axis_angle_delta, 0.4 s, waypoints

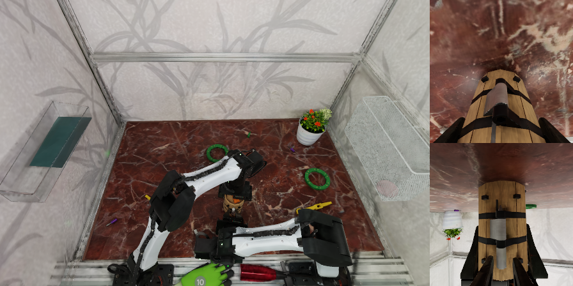R 185 -7 102, 88 -15 -45, 18 98 2, 21. L 252 -20 75, -3 0 -100, -14 -99 0, 78. Camera -124 66 885, 63 -1 -78, -1 -100 1

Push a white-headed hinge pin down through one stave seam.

right position: -4.0 0.0 2.9; rotation: 0.64 0.23 -0.73 8.0; gripper: 2.0
left position: 0.3 0.0 0.0; rotation: 0.18 -0.93 -0.33 0.7; gripper: 7.2
